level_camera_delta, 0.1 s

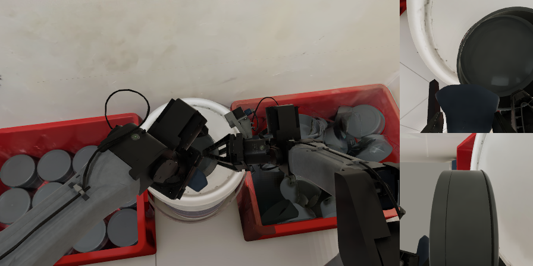R 24 629 248, -95 32 5, 32 95 7, 43. L -33 582 189, 21 96 19, 48 -27 83, 47. Camera 718, 0 90 44, 100 0 0

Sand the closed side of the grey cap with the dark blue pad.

R500500500500500500457 L513511506495493498457
